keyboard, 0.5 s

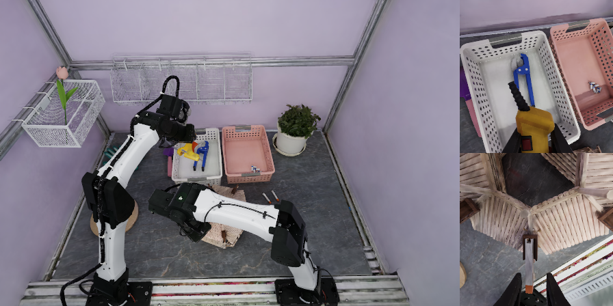R -114 729 290, -2 99 15, 73 12 -67, 27. L -156 657 633, 31 80 52, 95 -21 -24, 29. Camera 874, 0 77 64, 100 0 0

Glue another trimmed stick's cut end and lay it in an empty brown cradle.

R> a4 r40 s11 i1 j3 L> x29
